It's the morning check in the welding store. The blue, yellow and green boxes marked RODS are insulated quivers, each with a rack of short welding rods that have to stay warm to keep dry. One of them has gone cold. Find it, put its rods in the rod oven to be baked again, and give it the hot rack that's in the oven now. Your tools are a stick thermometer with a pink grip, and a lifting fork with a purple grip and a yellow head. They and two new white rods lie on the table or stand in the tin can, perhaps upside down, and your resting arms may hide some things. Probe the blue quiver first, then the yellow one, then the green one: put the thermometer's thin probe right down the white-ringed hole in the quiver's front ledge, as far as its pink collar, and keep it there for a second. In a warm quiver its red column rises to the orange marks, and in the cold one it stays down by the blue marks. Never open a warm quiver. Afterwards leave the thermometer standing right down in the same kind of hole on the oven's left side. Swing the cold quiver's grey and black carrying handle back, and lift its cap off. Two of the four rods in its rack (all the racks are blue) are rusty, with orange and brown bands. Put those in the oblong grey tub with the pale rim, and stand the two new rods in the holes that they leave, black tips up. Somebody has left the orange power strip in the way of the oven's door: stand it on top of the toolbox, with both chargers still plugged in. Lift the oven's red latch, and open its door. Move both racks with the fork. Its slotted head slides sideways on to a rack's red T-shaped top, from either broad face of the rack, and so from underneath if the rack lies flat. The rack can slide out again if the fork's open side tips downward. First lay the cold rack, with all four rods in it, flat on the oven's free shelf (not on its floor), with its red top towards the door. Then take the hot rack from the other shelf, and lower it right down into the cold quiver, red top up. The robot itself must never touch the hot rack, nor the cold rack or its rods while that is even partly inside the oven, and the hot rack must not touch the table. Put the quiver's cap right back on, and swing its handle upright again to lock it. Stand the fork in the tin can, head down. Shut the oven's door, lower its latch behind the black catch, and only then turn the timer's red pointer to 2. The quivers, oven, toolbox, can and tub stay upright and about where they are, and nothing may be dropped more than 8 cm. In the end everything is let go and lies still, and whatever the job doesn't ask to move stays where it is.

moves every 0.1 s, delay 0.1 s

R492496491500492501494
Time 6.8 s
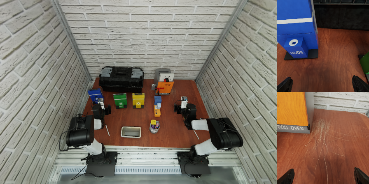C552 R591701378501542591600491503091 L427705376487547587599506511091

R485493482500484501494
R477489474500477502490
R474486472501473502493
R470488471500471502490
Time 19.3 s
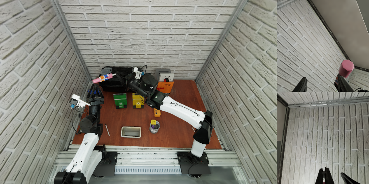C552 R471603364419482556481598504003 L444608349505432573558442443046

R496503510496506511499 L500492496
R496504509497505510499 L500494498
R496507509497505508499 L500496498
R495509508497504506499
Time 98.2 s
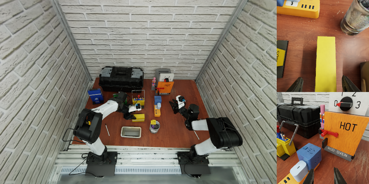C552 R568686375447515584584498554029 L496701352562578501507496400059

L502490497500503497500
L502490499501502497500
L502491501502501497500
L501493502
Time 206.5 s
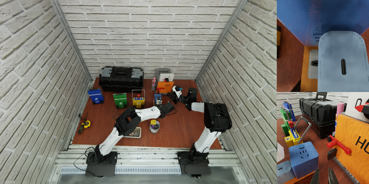C552 R562686392418523553554499584013 L541710369500578562600504495050

L506489506505499496490
L503491505504499497490
L501494504503499499490
L500498502
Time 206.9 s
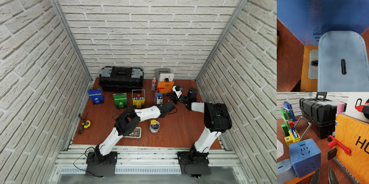C552 R562686392418523553554499584013 L543707371504576565600500495050

hold
L499502500
hold
L500502499
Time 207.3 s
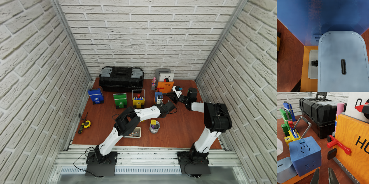C552 R562686392418523553554499584013 L543706371503575566600500496050

L500502499
L500502499
L500502499
L500502499
L499502499
L499503499
L499503499
L485486500
L471469500
L457455502
L450446505
L448450507
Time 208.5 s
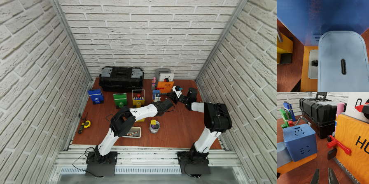C552 R562686392418523553554499584013 L536696373503574568600499497050

L448461505497503502490
L448474504495505504490
L449481504494506505490
L449483507494507505490
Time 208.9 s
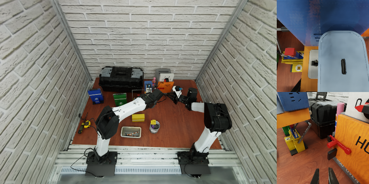C552 R562686392418523553554499584013 L518677378502571571600497500050

L449481509494507504490
L455484509495507502490
L462488508495507502490
L470493507495508501490
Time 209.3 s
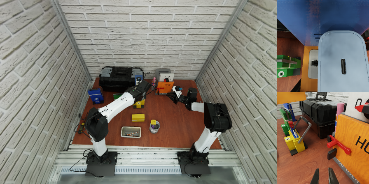C552 R562686392418523553554499584013 L498666385499571570600500502050

L473496507494509501490
L473495509495508500490
L473490511497508499490
L474484513499508497490
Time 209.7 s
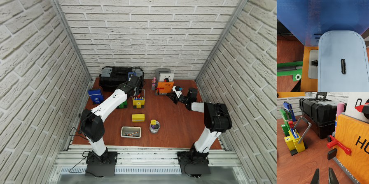C552 R562686392418523553554499584013 L487665388497574567600503501050

L475480515500508496490
L476478517501508496490
L476480518501508496490
L476483518501508496490
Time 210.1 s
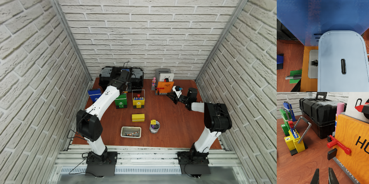C552 R562686392418523553554499584013 L474660393496574567600504501050

L477487519500509496490
L477491521500509497490
L478494524499509497490
L480501526499509497490
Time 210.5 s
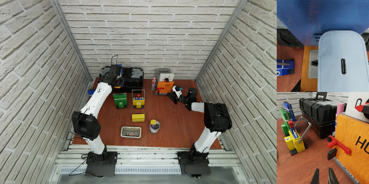C552 R562686392418523553554499584013 L461653398496572569600503502050

L480509529497509497490
L480514529497510496490
L480513530498510496490
L480514531499510496490
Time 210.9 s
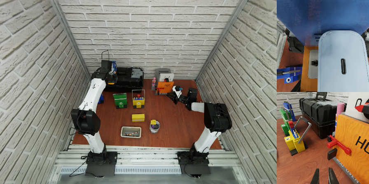C552 R562686392418523553554499584013 L449652405496573568600504501050

L481515533500510496490
L482516534500510495490
L484521535500509495490
L487525534500509495490
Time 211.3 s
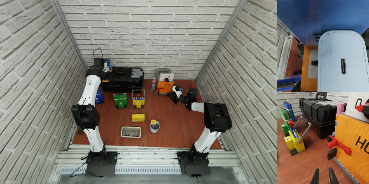C552 R562686392418523553554499584013 L437654413495573568600505501050

L491526532500509495490
L497522527501509495490
L501517527502509495490
L505513526503509495490
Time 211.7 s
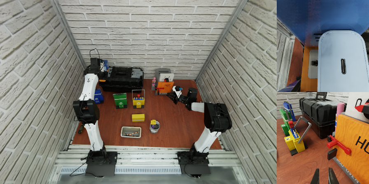C552 R562686392418523553554499584013 L429660419496575566600505501050

L507510527504508494490
L507512524503508494490
L507514521502507494490
L507514520502507495490
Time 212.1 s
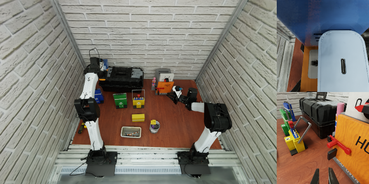C552 R562686392418523553554499584013 L428661424496574567600505499050

L507514519502507495490
L507513518502507494490
L507513518502507494490
L507512516502507494490
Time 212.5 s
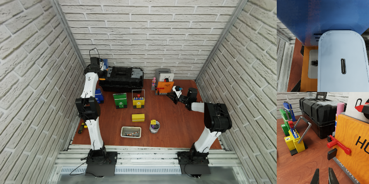C552 R562686392418523553554499584013 L427663427496574567600506499050

L508511513501507494490
L510511511501507494490
L511510511501507494490
L511511510501507495490
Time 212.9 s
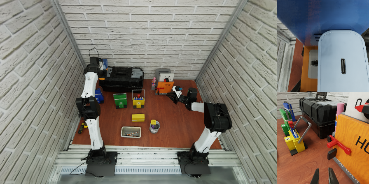C552 R562686392418523553554499584013 L426663428497574567600505499050

L511511510501507495490
L510510509501506495490
L508506508502505496490
L506499506503504497490
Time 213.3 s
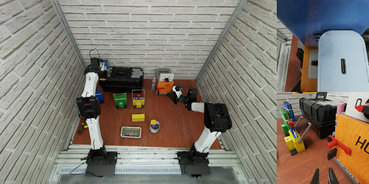C552 R562686392418523553554499584013 L428667429501575566600503496050

L504494504504502498490
L502495503503501499490
L501497500
L500500498
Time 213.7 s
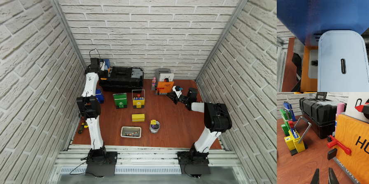C552 R562686392418523553554499584013 L429666431504573569600501493050

L500501497
L500501496
L499499497
L499497497
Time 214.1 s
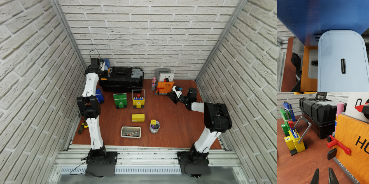C552 R562686392418523553554499584013 L429667431505573568600500493050

L499494498
L499494498
L500494498
L500499498
L500505498499500501490
L500504499
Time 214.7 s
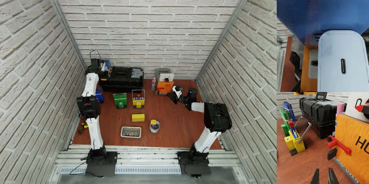C552 R562686392418523553554499584013 L429668430505574567600500493050

L499501500
L499499501
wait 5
L500502501
L500505501
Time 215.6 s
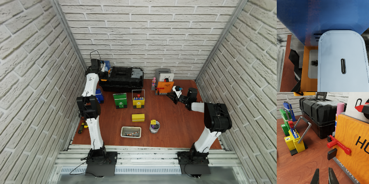C552 R562686392418523553554499584013 L429669430504574567600501493050

L500508501
L501509500
L501507500
L501505500
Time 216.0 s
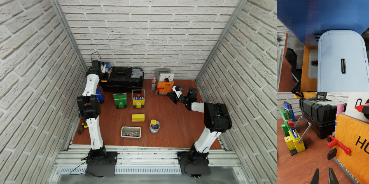C552 R562686392418523553554499584013 L429673430504575566600501493050

L501502500
L501502500
L501502499
L501502499
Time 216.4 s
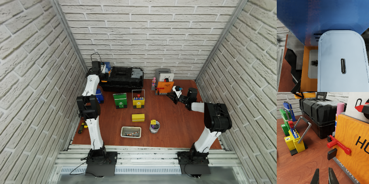C552 R562686392418523553554499584013 L429673430504574567600501493050

L501502499
L501502499
L501502498500500500531
L501502498499500500531
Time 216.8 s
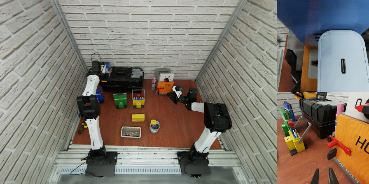C552 R562686392418523553554499584013 L429673431504573568600501493051

L501502498499500499527
L501510496496500499500
L501516496494500499500
L501517496494500499500
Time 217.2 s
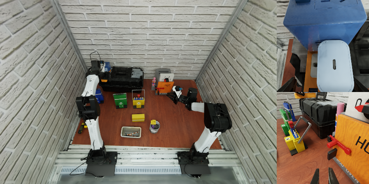C552 R562686392418523553554499584013 L429669431503570571600502493079

L501516496494500499500
L501515497495500499500
L501513498496500499500
L500509498
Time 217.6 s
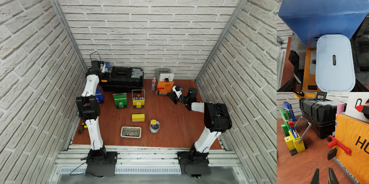C552 R562686392418523553554499584013 L429670430504572569600502493079

L500506497
L500505498
L500504499
L500504499
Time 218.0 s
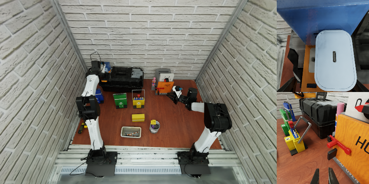C552 R562686392418523553554499584013 L429671429504573568600501493079

L500503500
L500503500
L500503500
L500503500
L500503500
L499491491
L499480481
L499469472
L498456466
L498454474504500501500
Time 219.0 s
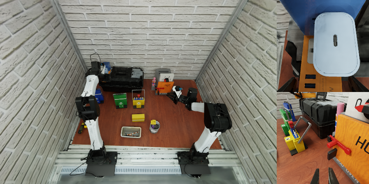C552 R562686392418523553554499584013 L429671425504576565600500493079

L499463483504500501500
L500479490
L500491493
L500491494
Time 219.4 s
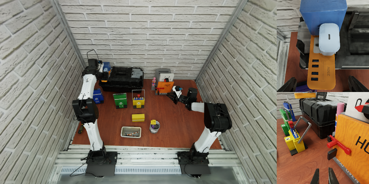C552 R562686392418523553554499584013 L428663421504574567600500494079

L500490496
L500489496
L500489497
L500489497
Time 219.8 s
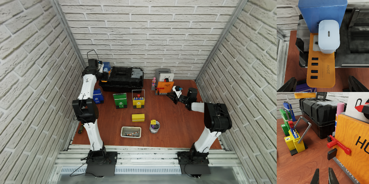C552 R562686392418523553554499584013 L429663421504575566600500493079

L499492498
L499496499
hold
L499504501
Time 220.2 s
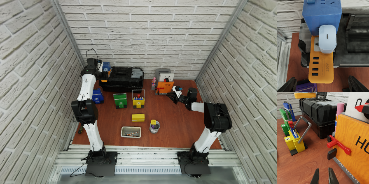C552 R562686392418523553554499584013 L429660420504573568600501493079

L500504501
L500504501
L500504501
L500503501
L500502502
L500501502
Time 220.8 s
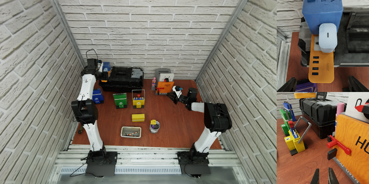C552 R562686392418523553554499584013 L428660420504574567600501493079

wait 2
R498501501502507501500
R496501501503515502500
R496501502504522503505
R494494505507524504505
R497486510510527504506
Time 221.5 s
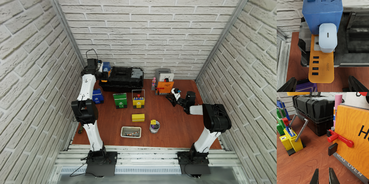C552 R561690390425524561563500577016 L428660420504574567600501493079

R500484512511529504500
R501484511511530505505
R501484511512530505500
R502486511511531506505
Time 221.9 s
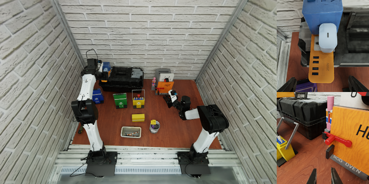C552 R557691390440519578579497561022 L428660420504574567600501493079

R502491510510531506500
R501499509508531506505
R500504507507532506500
R499504506507532506505
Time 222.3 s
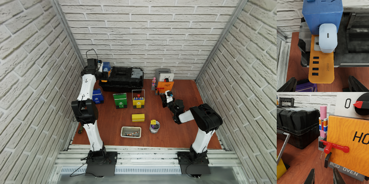C552 R551690392463510592592495538028 L428660420504574567600501493079

R500501506508531506500
R505494508508526506500
R509491511507521506500
R511491513506517505500
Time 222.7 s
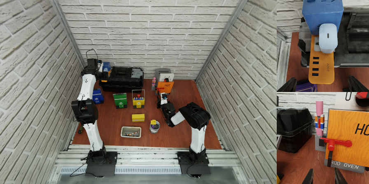C552 R548693392481506598598495519031 L428660420504574567600501493079

R507495513504513504500
R501500510503510503500
R499502508502508503500
R498503508502507502500
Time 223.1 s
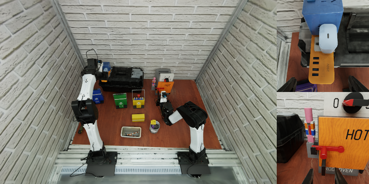C552 R549691396493502600600496507031 L428660420504574568600501493079

R499502508502507502500
R500502506502505502500
R500502503501504502500
R501502501501503501500
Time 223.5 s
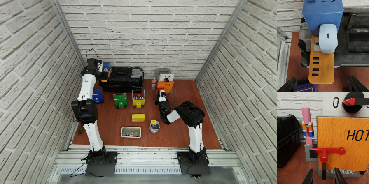C552 R548691398497501600600497503031 L428660420504574568600501493079

hold
hold
hold
hold
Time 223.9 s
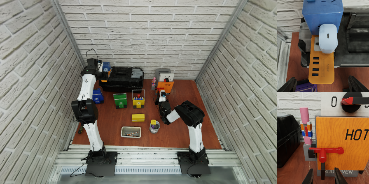C552 R549691398498500600600497502031 L428660420504574568600501493079

hold
hold
hold
hold
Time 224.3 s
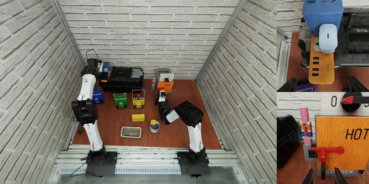C552 R549691399499500600600498501031 L428660420504574568600501493079

hold
hold
R499500507
R498499514500499501500
R499500513
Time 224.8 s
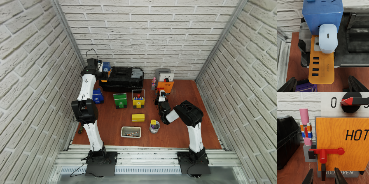C552 R548691399500498600600499500031 L428660420504574568600501493079

R501504508
R503508503497500498500
R503508502497500498500
R503507502497500498500
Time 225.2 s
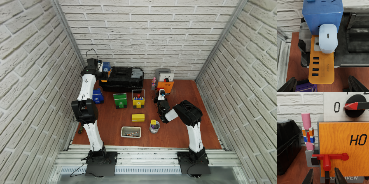C552 R547689401499497600600500501031 L428660420504574568600501493079

R503506502497500498500
R503505502
R503503502
R501501507
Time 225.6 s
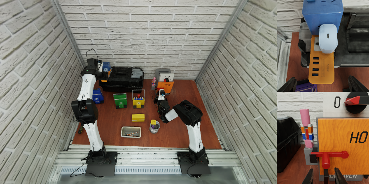C552 R548691402499499600600499501031 L428660420504574568600501493079

R500499513
R499498519
R500500520
R499503513
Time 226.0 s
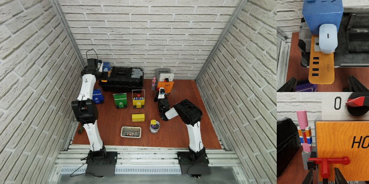C552 R548690407500499600600499500031 L428660420504574568600501493079

R499504506
R498504501499499500495
R498502500500499500495
R499501500500500500494
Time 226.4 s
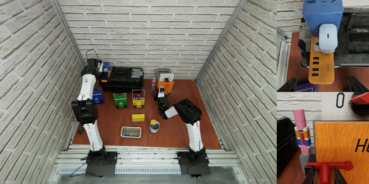C552 R548691409499500600600499501029 L428660420504574568600501493079

R499501500500500500494
R499500500500500500494
R500500500500500500494
R499499500500500500494
